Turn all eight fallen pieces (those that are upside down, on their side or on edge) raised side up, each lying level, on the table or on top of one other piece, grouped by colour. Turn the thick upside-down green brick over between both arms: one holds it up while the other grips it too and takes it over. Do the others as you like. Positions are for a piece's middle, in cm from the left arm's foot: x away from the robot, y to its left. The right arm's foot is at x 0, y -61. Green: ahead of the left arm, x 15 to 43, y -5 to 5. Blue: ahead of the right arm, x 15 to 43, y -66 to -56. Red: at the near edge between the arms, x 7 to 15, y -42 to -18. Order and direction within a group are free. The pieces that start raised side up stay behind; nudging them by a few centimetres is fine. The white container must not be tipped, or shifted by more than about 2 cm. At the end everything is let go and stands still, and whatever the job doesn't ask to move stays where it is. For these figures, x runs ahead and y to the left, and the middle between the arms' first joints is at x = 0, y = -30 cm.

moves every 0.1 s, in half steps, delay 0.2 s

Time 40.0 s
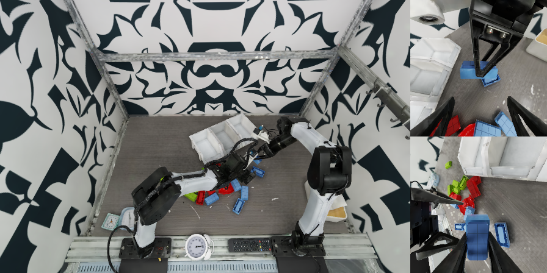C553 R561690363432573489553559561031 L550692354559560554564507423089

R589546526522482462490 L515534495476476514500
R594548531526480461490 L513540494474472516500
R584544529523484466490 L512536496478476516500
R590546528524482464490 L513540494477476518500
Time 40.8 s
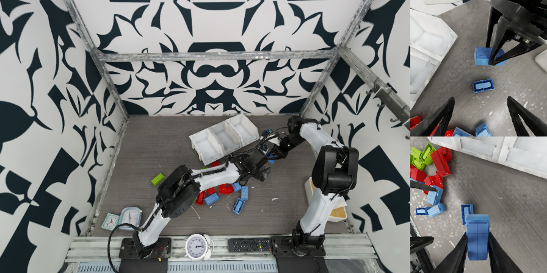C553 R581699368455589499556529578031 L562697356544574551578497437089

R568530521519486468490 L499534492488488514500
R562524518518488473490 L497532492490490514500
R556518517516490475490 L494530491492492513500
R547512513513494480490 L493524493496494511500
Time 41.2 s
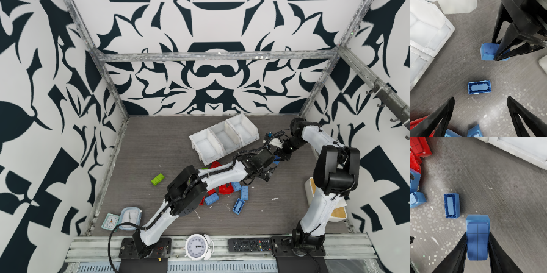C553 R588704370464593503553517583031 L565700356539579548582495443089

R540510512511494480490 L493522493498494511500
R536512510509496480490 L493524493498494511500
R536514510509496480490 L497526494498496511500
R536518508509496480490 L497530494498496511500
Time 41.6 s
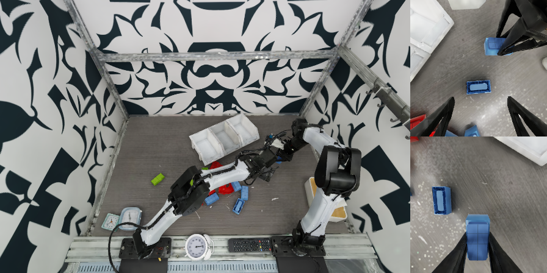C553 R591706371469595507551510585031 L566702356536580547583494445089

R536518508509496480490 L495530495498496511500
R534510509509496482490 L493524495499496508500
R532504509508498485490 L491516495499498508500
R530500509506500487490 L491512495501498508500
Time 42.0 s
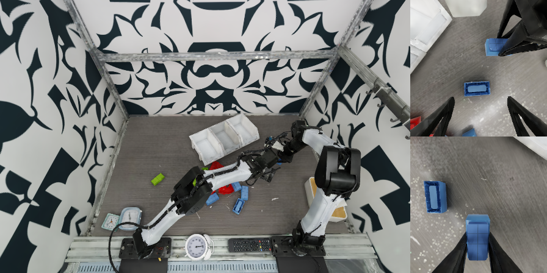C553 R593709371472596508550507586031 L567704356535581546584494446089

R528500508504500487490 L491512495501498508500
R527500504504500487490 L491512495501498508500
R527500504502500488490 L491512495501498508500
R523500502502500489490 L491510495501500508500
